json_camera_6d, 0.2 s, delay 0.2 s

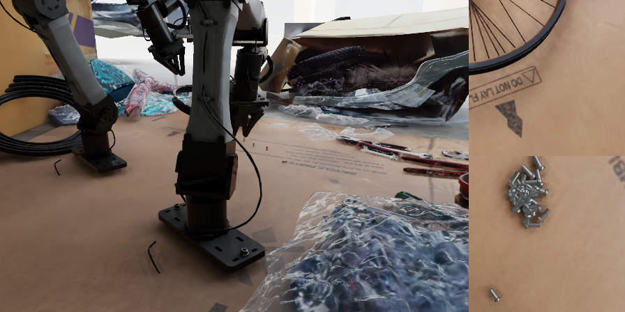R 12 -57 870, -11 88 46, 89 -12 45, 31. L -159 -244 1041, 36 72 59, 64 26 -72, 25. Camera 321, 0 -94 -34
{"right": {"position": [0.012, -0.057, 0.870], "rotation": [-0.451, -0.461, 0.764, 0.886, -0.123, 0.448], "gripper": 0.031}, "left": {"position": [-0.159, -0.244, 1.041], "rotation": [0.674, -0.639, 0.370, 0.642, 0.260, -0.721], "gripper": 0.025}}

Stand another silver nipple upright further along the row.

{"right": {"position": [0.001, -0.059, 0.861], "rotation": [-0.686, -0.163, 0.709, 0.725, -0.237, 0.647], "gripper": 0.032}, "left": {"position": [-0.159, -0.244, 1.041], "rotation": [0.674, -0.639, 0.370, 0.643, 0.261, -0.720], "gripper": 0.026}}
